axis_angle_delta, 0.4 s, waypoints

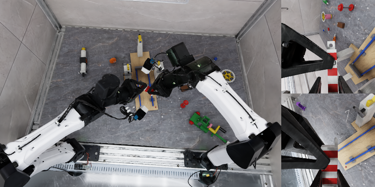R 265 -20 220, -8 63 -77, 85 -36 -38, 23. L 268 18 229, 48 -75 -46, -21 41 -89, 28. Camera 23 20 829, 34 1 -94, 6 -100 1

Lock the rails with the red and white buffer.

right rotation: 0.49 0.67 0.55 0.1; gripper: 1.0
left position: 0.2 0.0 -0.4; rotation: 0.44 0.07 0.90 0.8; gripper: 2.5
